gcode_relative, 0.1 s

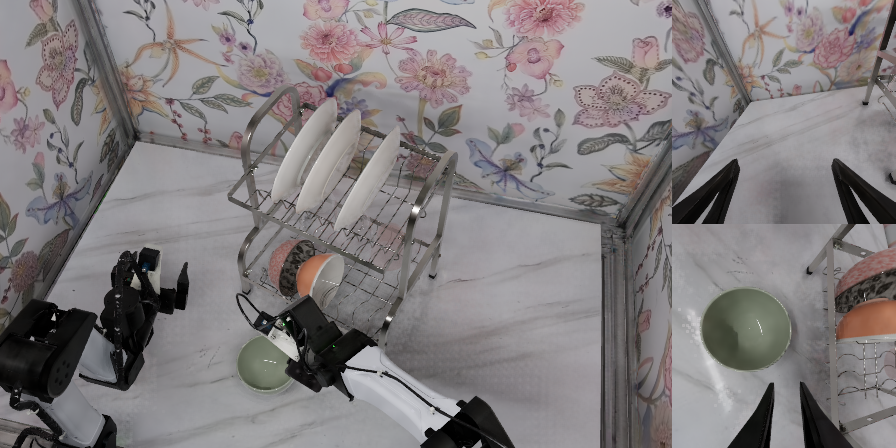R 246 -2 117, 39 34 -85, 91 -30 30, 25. L 363 323 112, 98 13 -16, 10 -98 -18, 94. Camera -251 -175 1204, 58 14 -80, 24 -97 0

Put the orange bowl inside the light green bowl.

T1 G91 G1 X2.7 Y-1.2 Z1.8 A2.8 B0.3 C-3.1 S26.3
